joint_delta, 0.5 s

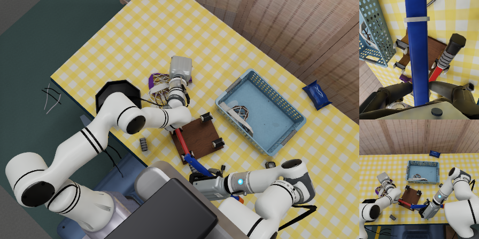R joints 112 -80 -57 -58 -128 101 -36, 298 -56 202, 47 38 -80, -88 18 -43, 21, tips -10 79 127, -9 125 134, -15 89 80, -33 88 75, -52 93 72. L joints -93 -103 10 -48 121 -57 229, 548 249 57, 10 -12 -99, 80 60 1, 41, tips -7 70 130, -5 133 138, 5 90 80, 22 91 75, 41 97 72. Camera 210 -18 1110, 17 16 -97, 67 -74 0

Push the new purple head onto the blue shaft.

R500500500500500500500479t500500500i500500500r500500500 L525439502590500517523506t500501500i500500500
